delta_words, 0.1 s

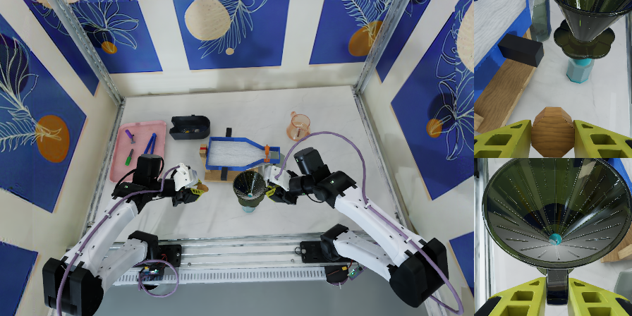R 66 780 342, -74 66 16, 20 -1 98, 13. L -164 779 358, 81 54 23, 27 0 -96, 28. Camera 935, -4 86 52, 100 5 0

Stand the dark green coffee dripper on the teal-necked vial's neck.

R left 5 up 7 near 5 ccw 1 tipleft 2 close 13 L tipaway 0 close 11
